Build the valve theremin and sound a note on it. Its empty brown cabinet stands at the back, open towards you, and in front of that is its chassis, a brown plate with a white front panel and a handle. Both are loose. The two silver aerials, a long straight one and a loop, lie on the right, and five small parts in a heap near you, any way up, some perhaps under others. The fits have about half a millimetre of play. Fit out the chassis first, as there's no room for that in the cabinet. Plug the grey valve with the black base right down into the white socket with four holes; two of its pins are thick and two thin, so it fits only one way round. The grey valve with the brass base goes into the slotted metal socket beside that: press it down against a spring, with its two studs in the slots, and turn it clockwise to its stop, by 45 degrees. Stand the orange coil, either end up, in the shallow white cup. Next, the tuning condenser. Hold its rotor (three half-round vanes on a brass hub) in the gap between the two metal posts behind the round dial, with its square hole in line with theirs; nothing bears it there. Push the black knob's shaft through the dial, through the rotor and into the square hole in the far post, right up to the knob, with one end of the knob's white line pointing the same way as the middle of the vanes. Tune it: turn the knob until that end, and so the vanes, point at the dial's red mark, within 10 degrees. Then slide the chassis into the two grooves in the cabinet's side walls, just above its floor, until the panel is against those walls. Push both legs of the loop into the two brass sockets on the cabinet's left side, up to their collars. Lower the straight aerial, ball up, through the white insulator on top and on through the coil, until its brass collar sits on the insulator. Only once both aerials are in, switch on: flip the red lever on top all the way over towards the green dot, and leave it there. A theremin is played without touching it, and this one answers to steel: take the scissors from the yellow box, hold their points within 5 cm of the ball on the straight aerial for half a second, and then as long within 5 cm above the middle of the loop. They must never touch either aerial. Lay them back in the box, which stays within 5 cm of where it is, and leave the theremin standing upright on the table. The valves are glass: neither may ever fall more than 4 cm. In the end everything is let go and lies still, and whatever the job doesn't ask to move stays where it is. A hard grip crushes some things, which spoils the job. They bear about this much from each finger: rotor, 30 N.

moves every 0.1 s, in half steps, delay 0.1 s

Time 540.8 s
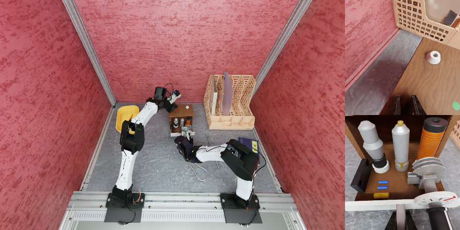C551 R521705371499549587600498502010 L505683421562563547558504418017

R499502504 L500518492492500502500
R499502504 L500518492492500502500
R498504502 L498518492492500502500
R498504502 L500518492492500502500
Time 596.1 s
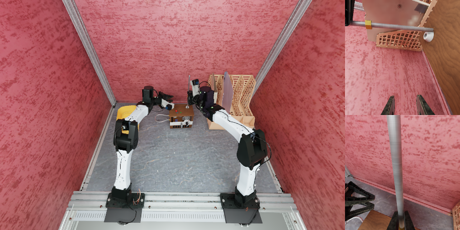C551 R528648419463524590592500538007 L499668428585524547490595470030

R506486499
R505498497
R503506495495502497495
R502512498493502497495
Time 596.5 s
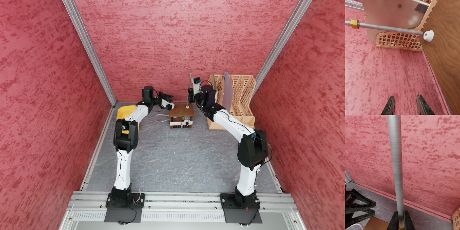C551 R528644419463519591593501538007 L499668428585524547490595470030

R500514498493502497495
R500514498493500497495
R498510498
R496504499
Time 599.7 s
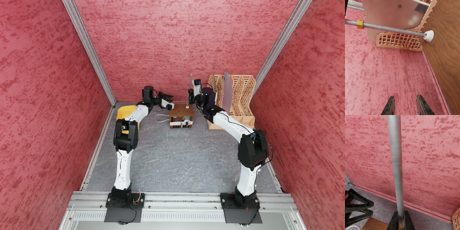C551 R529645419464516592593501537007 L499668428585524547490595470030

hold
R500506500
R498508500
R498508502
R498506500
R498506500
R498506500
R498506502
R498508502
R498510502
R498512502
R498516502
R498520502
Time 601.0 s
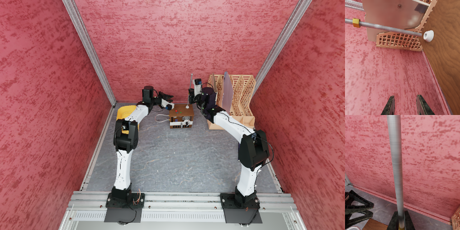C551 R529644419464515592593501537007 L499668428585524547490595470030

R498520502
R498520502
R498518502
R498516502
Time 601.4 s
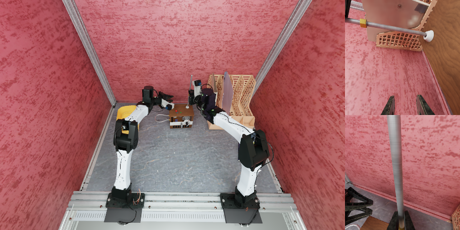C551 R530646418464516592593501537007 L499668428585524547490595470030

R498516502
R498516502
R498514502
R496514503
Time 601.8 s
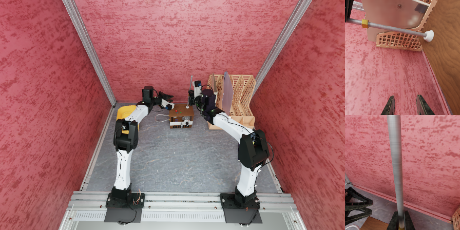C551 R530647418464515592593501537007 L499668428585524547490595470030

R496512503
R498514502
R496512503
R496512503
R496512503
R498510502
R498510502
R498510502
R498510502
R498510502
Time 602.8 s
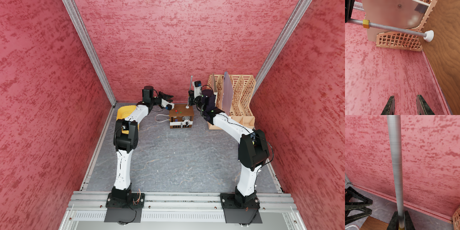C551 R530648419464515592593501537007 L499668428585524547490595470030

R498506502
hold
hold
R500496500
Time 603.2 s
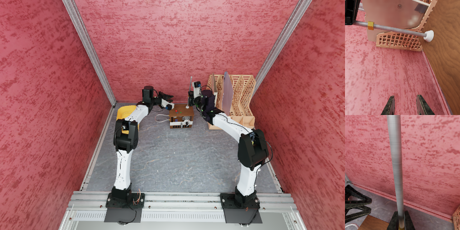C551 R529649419464516592593501537007 L499668428585523547490595470030

R500496500
hold
R500496500
hold
R500496500
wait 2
R500494500
R498492500504500501495
R498498500
R498504500
R498510500507500503495
R498514502507500503495
R498522502507500505495
R498526502507500503495
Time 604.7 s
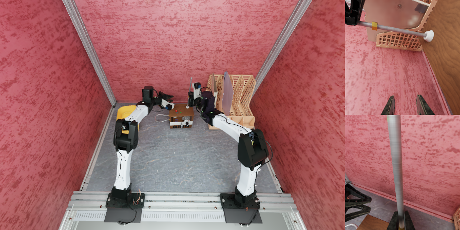C551 R530651419464514592593501537007 L499668428585523547490595470030

R498538502507500503495
R497548505
R499554504
R498554502
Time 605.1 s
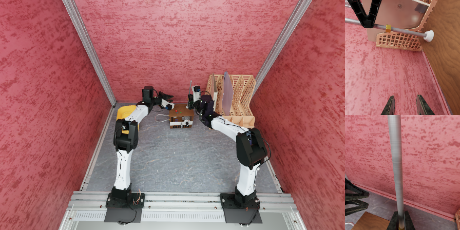C551 R530657419463513592593501537007 L499668428585523547490595470030

R498554500500500502495
R498554500
R500548500498500500495
R500548498
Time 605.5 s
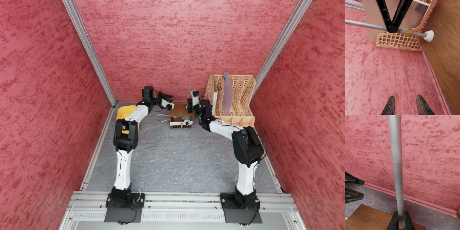C551 R530666419463513592593501537007 L499668428585523547490595470030

R500540498496500499495
R500540498
R502532498
R502532498
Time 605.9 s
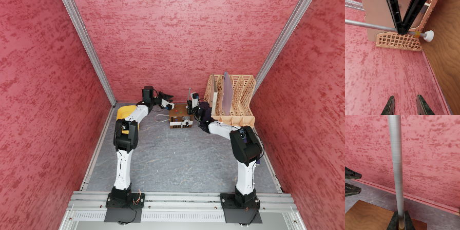C551 R530670419463513592593501537007 L499668428585523547490595470030

R500526498
R500522498
R502520498
R502520498
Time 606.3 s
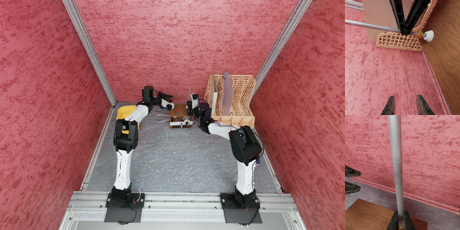C551 R530671419463513592593501537007 L499668428585523547490595470030

R500520498
R500520498
R502516498
R502514498
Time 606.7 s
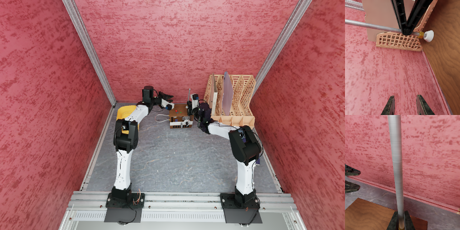C551 R530672419463513592593501537007 L499668428585523547490595470030

R502514498
R500514498
R502512500
R502512500
R502510500
R500510498
R500510498
R500510498
R502510500
R502508500
R502508500
R500508498
R500508498
R500508498
R502508500
R502508500
R502508500
R500508498
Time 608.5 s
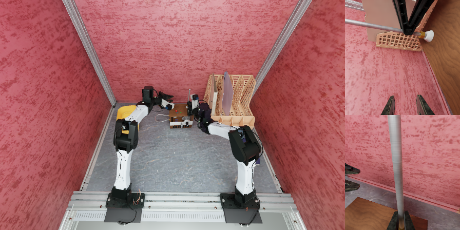C551 R530672419463513592593501537007 L499668428585523547490595470030

R500508498495500497495
R500508500
R500506500
R500502502
R500498502
hold
R498496500500500500495
R498500500
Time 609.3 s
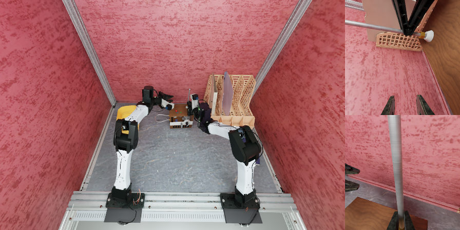C551 R530672419463514592593501537007 L499668428585523547490595470030

R498502500
R500504502
R500508502
R500508502
R498510500
R500512500
R500512500
R500512500
R498512500
R500512500
R500512502
R500510502
R500510500
hold
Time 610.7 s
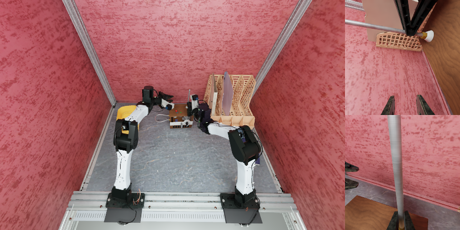C551 R530673419463515592593501537007 L499668428585523547490595470030

hold
R500502502500500498515 L479504508485482495504
R500502502500500498515 L459508517469464490500
R500500502500500498512 L422514508452444485500
R497458505511500504500 L392508500444430485500
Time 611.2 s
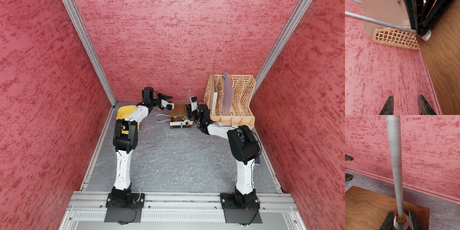C551 R530679418464521591593501537020 L497671427582527551495591460033

R500452500513500505500 L363514488438420484500
R505452493513500505500 L347522483433414483500
R526460476505510505500 L345550471427412483500
R545468460496518503500 L347576462421410484500
